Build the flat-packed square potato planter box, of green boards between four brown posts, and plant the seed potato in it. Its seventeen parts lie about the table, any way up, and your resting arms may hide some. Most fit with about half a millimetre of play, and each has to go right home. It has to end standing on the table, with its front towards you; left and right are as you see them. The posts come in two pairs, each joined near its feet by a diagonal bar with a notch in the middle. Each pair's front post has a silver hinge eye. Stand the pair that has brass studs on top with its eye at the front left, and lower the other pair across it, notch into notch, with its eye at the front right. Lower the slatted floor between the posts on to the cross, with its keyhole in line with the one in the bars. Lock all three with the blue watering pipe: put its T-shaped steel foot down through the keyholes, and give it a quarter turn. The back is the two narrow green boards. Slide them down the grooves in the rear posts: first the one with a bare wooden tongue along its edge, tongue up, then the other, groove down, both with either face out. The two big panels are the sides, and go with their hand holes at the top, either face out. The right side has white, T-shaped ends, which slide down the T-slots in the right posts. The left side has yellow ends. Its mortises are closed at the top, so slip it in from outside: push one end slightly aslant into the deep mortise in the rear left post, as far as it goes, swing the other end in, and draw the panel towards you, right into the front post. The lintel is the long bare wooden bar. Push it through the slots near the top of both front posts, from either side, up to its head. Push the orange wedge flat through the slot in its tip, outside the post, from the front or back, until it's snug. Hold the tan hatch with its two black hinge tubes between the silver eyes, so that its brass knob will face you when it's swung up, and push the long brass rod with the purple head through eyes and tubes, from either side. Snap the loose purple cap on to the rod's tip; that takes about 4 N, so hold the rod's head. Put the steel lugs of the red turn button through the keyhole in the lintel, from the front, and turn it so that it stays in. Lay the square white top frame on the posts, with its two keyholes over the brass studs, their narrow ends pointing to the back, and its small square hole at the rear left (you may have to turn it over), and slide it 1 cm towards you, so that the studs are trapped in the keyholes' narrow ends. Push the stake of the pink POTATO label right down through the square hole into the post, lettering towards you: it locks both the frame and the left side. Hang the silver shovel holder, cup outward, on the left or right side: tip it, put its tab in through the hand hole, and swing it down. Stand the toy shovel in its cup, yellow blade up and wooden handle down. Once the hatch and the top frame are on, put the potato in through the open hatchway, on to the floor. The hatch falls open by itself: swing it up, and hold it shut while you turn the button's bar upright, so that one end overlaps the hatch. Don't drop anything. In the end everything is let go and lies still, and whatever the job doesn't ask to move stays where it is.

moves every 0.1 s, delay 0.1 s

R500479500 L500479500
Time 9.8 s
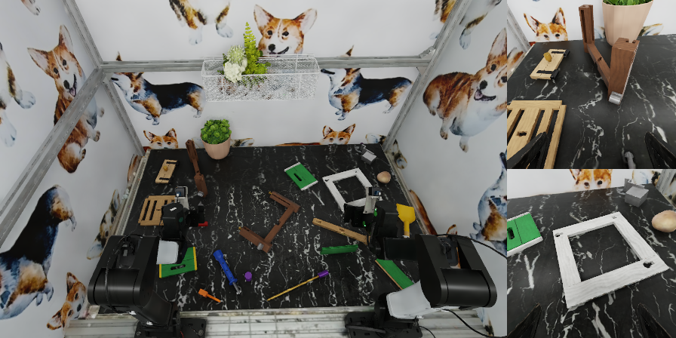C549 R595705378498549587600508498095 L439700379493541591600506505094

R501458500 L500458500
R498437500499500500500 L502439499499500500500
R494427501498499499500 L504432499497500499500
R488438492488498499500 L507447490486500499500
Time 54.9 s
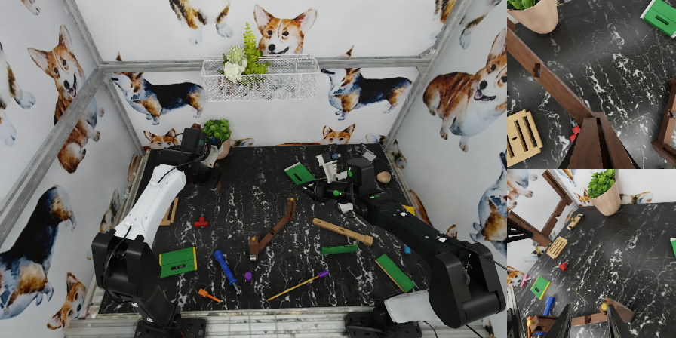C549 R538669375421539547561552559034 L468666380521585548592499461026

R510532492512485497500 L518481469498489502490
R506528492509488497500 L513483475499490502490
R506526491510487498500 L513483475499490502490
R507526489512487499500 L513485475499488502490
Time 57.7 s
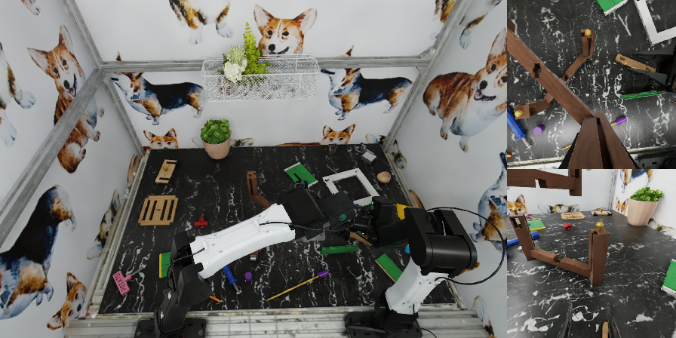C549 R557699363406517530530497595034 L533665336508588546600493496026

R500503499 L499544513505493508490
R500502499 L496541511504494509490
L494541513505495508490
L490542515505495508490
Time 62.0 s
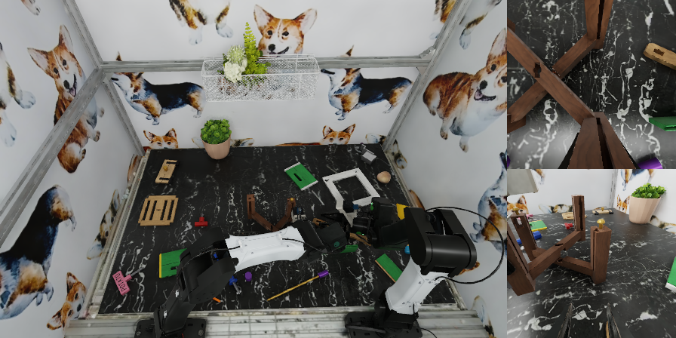C549 R557700362406518530530500595034 L533699341498586551600500505026

L503505499
L502505499
L501506499
L501505499
L501504499
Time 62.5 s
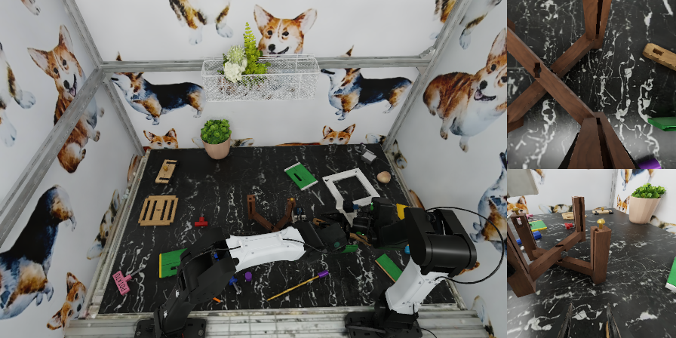C549 R557700362406518530530500595034 L534700341498586551600499505026

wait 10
L500501500
L501503500
L501506500
L501509500
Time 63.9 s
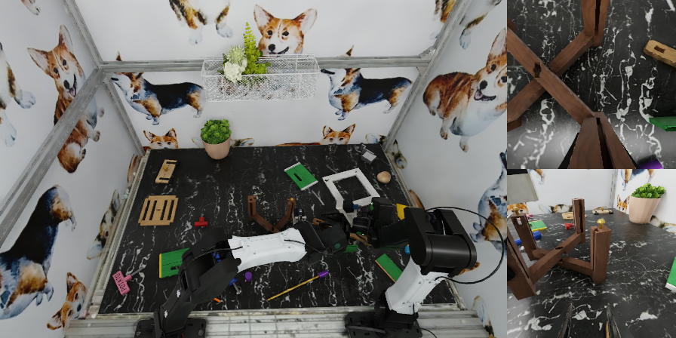C549 R557700362406518530530500595034 L534701340498586551600500505026

L500510499
L500509499
L500506499
L500504499
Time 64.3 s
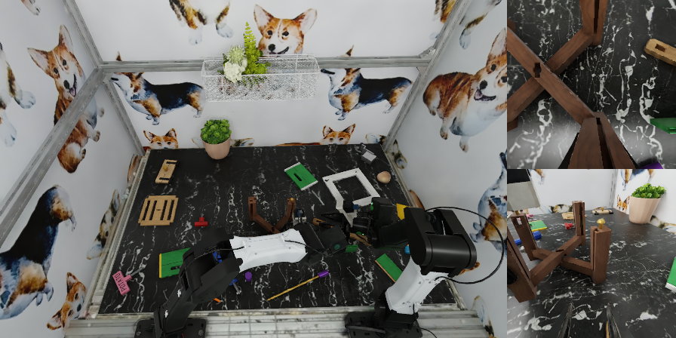C549 R557700362406518530530500595034 L535703340498586551600499505026

L499503499
L499503499
L499503499
L500502500
L500502500
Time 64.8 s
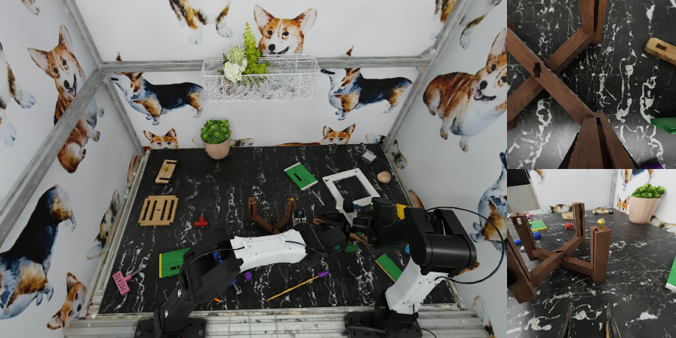C549 R557700362406518530530500595034 L535703340498586551600500505026

hold
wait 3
L500502500
L500506500500499499490
L500505500
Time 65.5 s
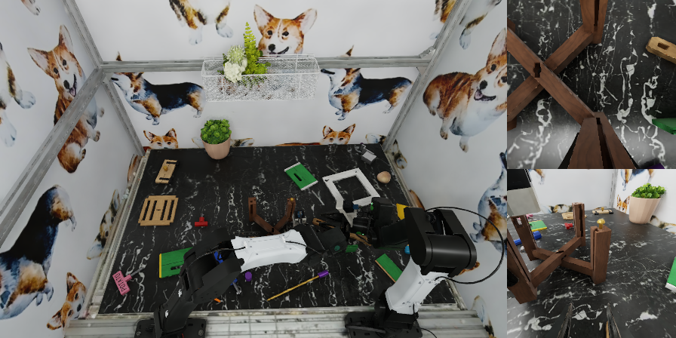C549 R557700362406518530530500595034 L534704340498586551600500505026

L500507500
L501507501
L500509501
L500509500
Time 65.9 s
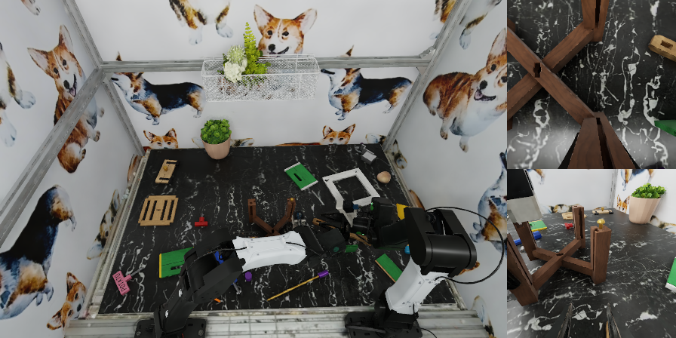C549 R557700362406518530530500595034 L534706340498586551600499505026

L500506500
L500502500
L500501500
L500502500
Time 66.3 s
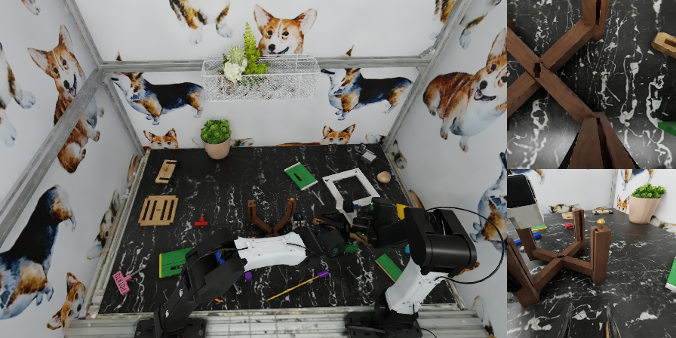C549 R557700362406518530530500595034 L534707340498586551600500505026

L500501500
L500501500500500500514
L500501500500500500511
L501501500500500499510
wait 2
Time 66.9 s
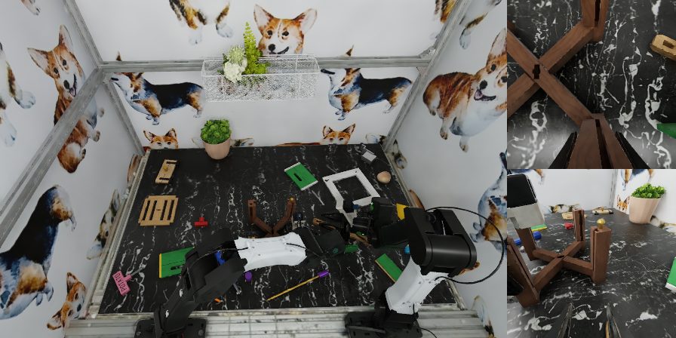C549 R557700362406518530530500595034 L534707341498585552600499506037

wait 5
L500487491
L501475484
L501458475
L503441471
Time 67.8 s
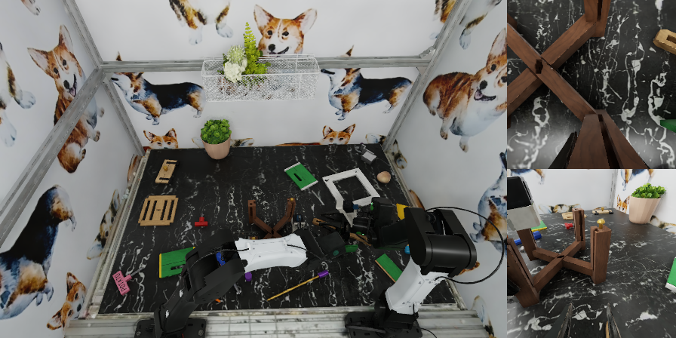C549 R557700362406518530530500595034 L534707338497586551600501505037

L493426481499499497500
L480420493498498498500
L464437505496498500493
L453456513495499502493
